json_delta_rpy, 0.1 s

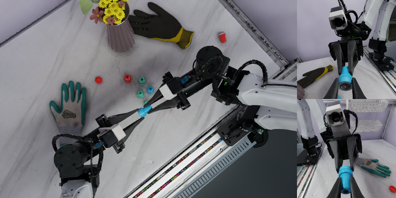R 211 -58 204, 12 99 -9, 99 -12 0, 17. L 215 -16 205, -9 -99 5, -98 8 -20, 24. Camera 151 -5 773, 14 -11 -98, -61 -79 0

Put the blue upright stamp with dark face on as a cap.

{"right": {"position": {"x": -2.5, "y": 1.8, "z": -0.4}, "rotation": {"roll": 0.0, "pitch": 0.2, "yaw": 0.7}, "grip": 0.03}, "left": {"position": {"x": -1.4, "y": -1.5, "z": 0.7}, "rotation": {"roll": 0.0, "pitch": -0.2, "yaw": -0.1}, "grip": 0.39}}
